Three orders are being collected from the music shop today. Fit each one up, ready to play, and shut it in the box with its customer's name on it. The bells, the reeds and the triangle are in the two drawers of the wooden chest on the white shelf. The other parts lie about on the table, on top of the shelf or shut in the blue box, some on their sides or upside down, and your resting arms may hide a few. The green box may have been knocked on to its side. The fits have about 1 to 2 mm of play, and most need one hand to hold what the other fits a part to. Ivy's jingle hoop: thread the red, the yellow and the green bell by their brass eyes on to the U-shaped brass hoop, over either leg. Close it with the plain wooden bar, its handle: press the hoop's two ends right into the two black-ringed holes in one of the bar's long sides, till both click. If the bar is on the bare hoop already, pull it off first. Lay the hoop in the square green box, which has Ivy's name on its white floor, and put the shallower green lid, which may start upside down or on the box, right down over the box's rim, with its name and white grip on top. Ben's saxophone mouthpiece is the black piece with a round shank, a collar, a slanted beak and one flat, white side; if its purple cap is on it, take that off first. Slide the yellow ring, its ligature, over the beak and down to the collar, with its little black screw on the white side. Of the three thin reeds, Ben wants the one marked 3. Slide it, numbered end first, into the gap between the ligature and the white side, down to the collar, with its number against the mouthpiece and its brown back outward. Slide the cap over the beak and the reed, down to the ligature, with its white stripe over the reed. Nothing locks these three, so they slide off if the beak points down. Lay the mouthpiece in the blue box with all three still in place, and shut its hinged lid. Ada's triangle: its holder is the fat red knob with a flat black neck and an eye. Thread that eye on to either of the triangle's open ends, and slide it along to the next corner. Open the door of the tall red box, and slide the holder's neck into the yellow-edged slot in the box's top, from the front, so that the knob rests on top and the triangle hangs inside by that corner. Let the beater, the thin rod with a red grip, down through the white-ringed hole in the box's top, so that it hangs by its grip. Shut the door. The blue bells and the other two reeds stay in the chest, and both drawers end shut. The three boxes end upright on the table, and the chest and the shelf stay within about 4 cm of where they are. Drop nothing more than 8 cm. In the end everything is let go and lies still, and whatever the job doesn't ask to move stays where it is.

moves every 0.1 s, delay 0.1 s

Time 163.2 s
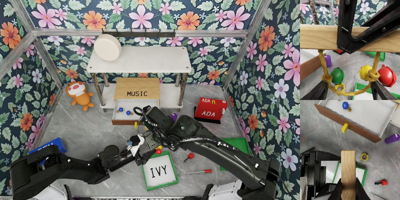C550 R502663344474583549587498550019 L500678341586508550550500414068

R506513496497500496490 L501490500502501497490
R506511496497500496490 L501489500502500496490
R506510496498500496490 L501488499502500496490
R506510496497500496490 L501488499502500496490
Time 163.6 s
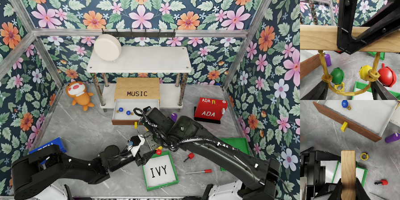C550 R502664343474583549587498550019 L500679341586509550550500413068

R510506494496501494490 L500488501502500496490
R514502493495501492490 L500489501502500496490
R513490494495501493490 L500489500502500496490
R512481496496501493490 L500491500501500497490
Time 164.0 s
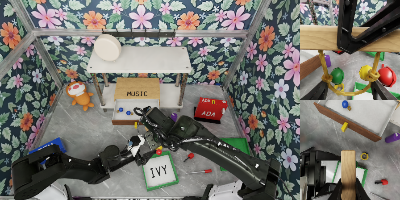C550 R502663343474584548587498550019 L500677340587506549549500413068

R508482499498501496490
R505486501500501498490 L499513501497499505490
R506497501 L499521501496499508490
R506503501501501497490 L499523501496499508490
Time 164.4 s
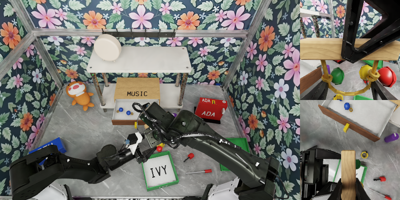C550 R502658342474585546586499551019 L500670340587496549549499413068

R506506500501501497490 L499523501496499508490
R507505500501501497490 L499522501496499508490
R506503500 L499520501497499507490
R506499501 L499516501497499506490
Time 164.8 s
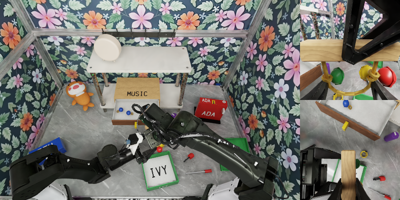C550 R502660342476586546586497551019 L500672340587499549549499413068

R505498501 L499515501497499505490
R505497501 L499514501497499505490
R505496501 L498513501498499504490
R505496501 L499512501498499504490
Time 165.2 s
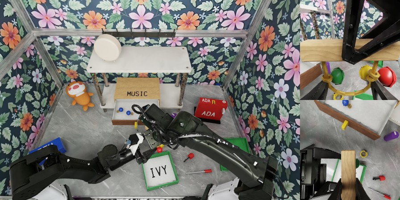C550 R502661342477586546586497550019 L500673340587501549549500413068

R504496500 L499509501498499502490
R503496500 L499504501
R503496500
R501497500
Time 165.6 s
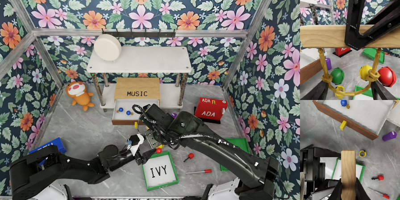C550 R503660342478586547587495550019 L500675341586505550550500413068

R499498500 L501498499
R498498500 L501498499
R498498500 L501499499
R498498500 L501498499
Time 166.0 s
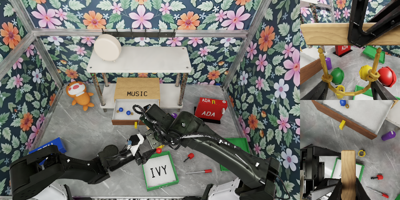C550 R504660342478586547587495550019 L500676341586505550550500414068

R498498501 L501497499
R499498501 L501496499
R499498501 L500496499
R498498500 L500497499
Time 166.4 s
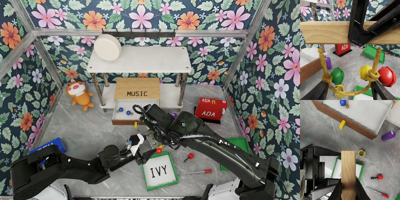C550 R504660342478586547587495550019 L500676341586504550550500414068

R498498500
R498498500
hold
hold
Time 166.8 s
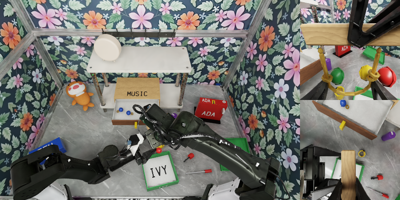C550 R504660342478585547587495550019 L500675341586504550550500414068

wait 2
R497501502499500501490
R494501503498499501490
R493501503
R494502503
R496505503
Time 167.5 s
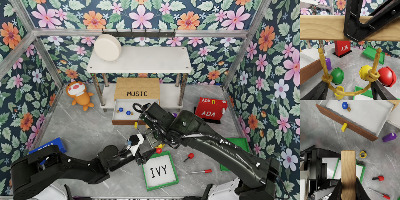C550 R503658343476585547586497550019 L500675341586504550550500413068

R498505502
R498505502
R498505502
R498505502
R498504502
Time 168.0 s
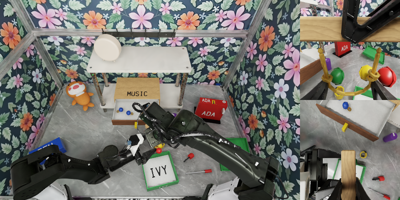C550 R502659343476585546586497550019 L500675341586504550550500413068

R499503501
hold
hold
hold
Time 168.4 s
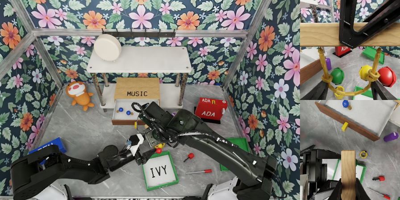C550 R502660343476586545586497551019 L500675341586504550550500413068

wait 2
R500502499
R500504498
R500505498
R500506498
R500508498
R500508498
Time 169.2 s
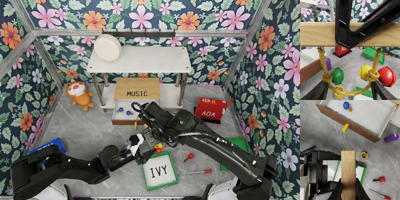C550 R501660344475585546586498551019 L500675341586504550550500413068

R500509498500500500490
R500510498
R501511498
R501511497 L501498501
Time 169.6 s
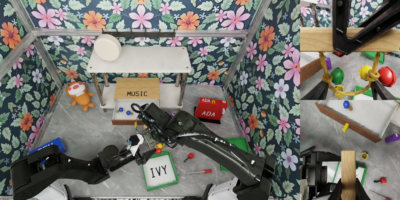C550 R501662344475585546586498551019 L500676341586505550550500414068

R501509497 L501496501
R502510496 L501494501
R503512496 L501493501
R504515495499500498490 L501493501
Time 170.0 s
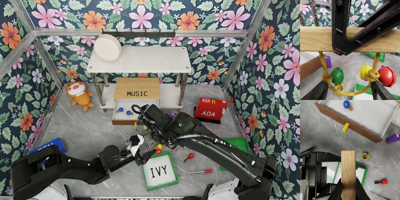C550 R501663344474585547586498551019 L500677341586507550550500414068

R504513495498500497490 L501492500502501498490
R504513495497500497490 L501491501502501497490
R504512495497500497490 L501490500502501497490
R503512495497500497490 L501491500502501497490
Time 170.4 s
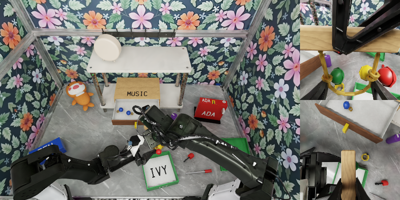C550 R501663344474584548586498551019 L500678341586507550550500414068

R503512495497500497490 L502491499502501497490
R503512495497500497490 L502491499502501497490
R503512495497500497490 L502491499502501497490
R503511495497500497490 L501490500502500497490
R503510496498500497490 L501489500502500497490
R503509496497500497490 L501489501502500497490
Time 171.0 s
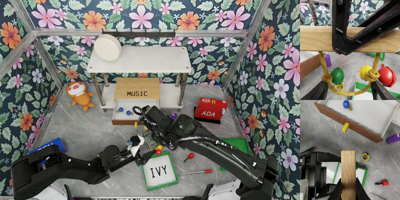C550 R501664344474584547586498551019 L500678340586508550550500413068

R504510496497501497490 L501489501502500497490
R504510496497501496490 L501490501502500497490
R507505494496500495490 L501490500502500497490
R511501492495500493490 L501490501502500497490
R511489494495501494490 L501490501502500497490
R509480495496500494490 L500492501
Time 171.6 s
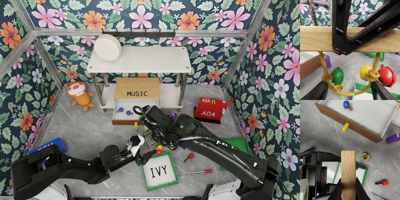C550 R501662344474584547586499551019 L500677340587506549549500413068

R505485497497500496490
R502492499499500497490 L497509500498499503490
R503502499499501497490 L497516501496499505490
R504507498499501496490 L498518501496499506490
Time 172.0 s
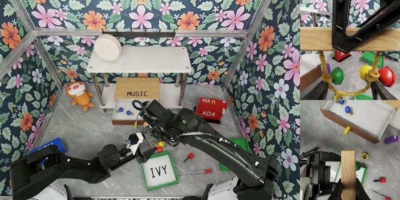C550 R501657343473584546586499551019 L501671341587499549549501413068

R504510498499500496490 L498518500496499506490
R504510498499501496490 L498517500496499505490
R504509499499501496490 L498516500496499505490
R504505498499500497490 L498513500497499504490
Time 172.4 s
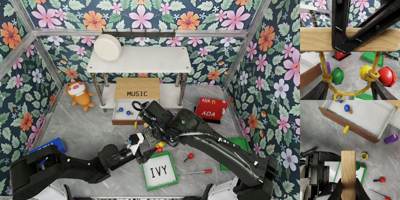C550 R501658344474585546586499551019 L501673341587500549549501413068

R504505499 L498512500498499503490
R504505499 L498512500498499503490
R503504498 L499511500498500503490
R503502499 L500509500498500503490
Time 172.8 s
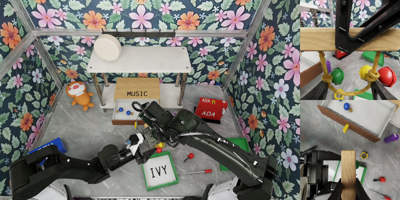C550 R501659343475585546586498551019 L500673341587501549549500413068

R502501500 L500507500
L500507500
L500507500
L500506500
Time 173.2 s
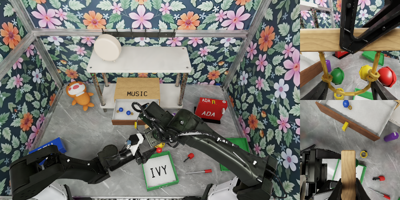C550 R502659343476586545586497551019 L500674341587502550550500413068

L500505500
L500503500
hold
hold
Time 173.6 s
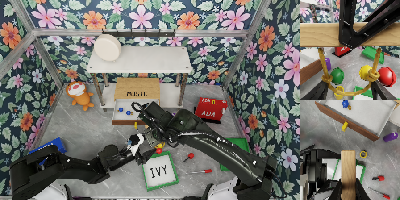C550 R502659343477586545586497551019 L500675341587504550550500413068

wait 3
R500500500500501501490
R501501500
R501502500
R501503499499501502490
R500502499
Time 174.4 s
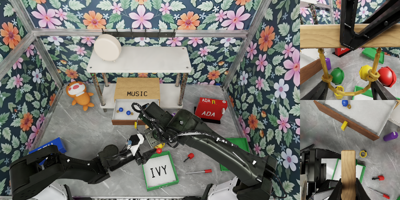C550 R502660343477586545586496551019 L500675341587505550550500413068

R499501500
R499500499500500503490
R499500499500500503490
R500500499500500503490
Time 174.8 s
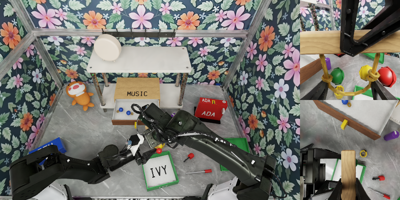C550 R502662343478587545586496551019 L500676341587505550550500413068

R500500499500500503490
R500498499500500503490 L501497500
R500497499500500503490 L501497500
R500496499501500503490 L500497500
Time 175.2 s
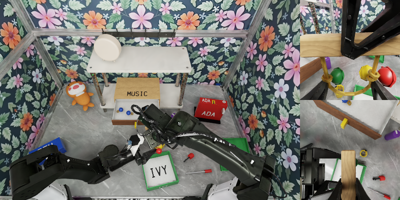C550 R502663343478587544586496551019 L500676341587505550550500413068

R500496499501500503490 L500497500
R500496499500500503490 L500497500
R500496499 L500498500
hold
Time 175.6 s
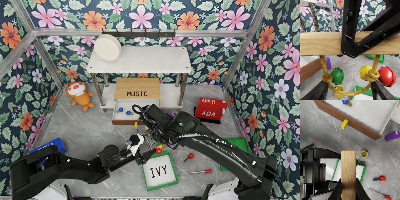C550 R502662343476586545586497551019 L500676341587505550550500413068

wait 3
R500500500501500501490
R499501501
R499502501
R500504502
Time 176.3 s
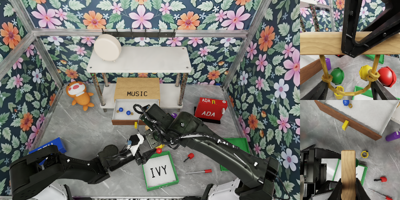C550 R502662343475586545586499551019 L500675341587504550550500413068

R500506502500501500490
R500506501
R500507501
R500507502
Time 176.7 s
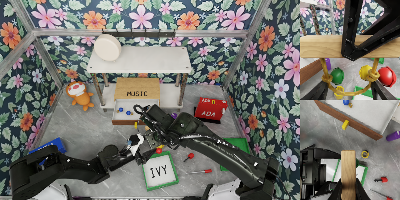C550 R502663343474586545586499551019 L500675341587504550550500413068

R500507501
R500509501
R501511501
R501512500
